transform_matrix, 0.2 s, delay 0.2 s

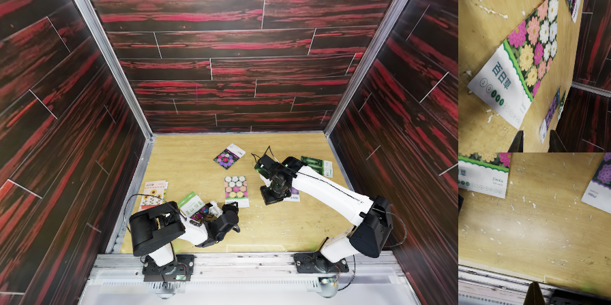R 201 -111 168, 4 5 -100, 27 -96 -4, 0. L 228 32 55, 79 -38 -47, 45 -16 88, 25. Camera -126 50 892, 63 1 -78, -1 -100 -2
right matrix: 0.962 0.271 0.043 0.201 0.268 -0.962 0.055 -0.111 0.057 -0.041 -0.998 0.168; gripper: 0.000
left matrix: 0.414 0.445 0.794 0.228 0.909 -0.159 -0.384 0.032 -0.045 0.881 -0.471 0.055; gripper: 0.025

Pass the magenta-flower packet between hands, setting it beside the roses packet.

right matrix: 0.962 0.270 0.044 0.201 0.268 -0.962 0.055 -0.111 0.057 -0.041 -0.998 0.168
left matrix: 0.395 0.452 0.800 0.205 0.917 -0.140 -0.374 0.046 -0.057 0.881 -0.470 0.088; gripper: 0.028
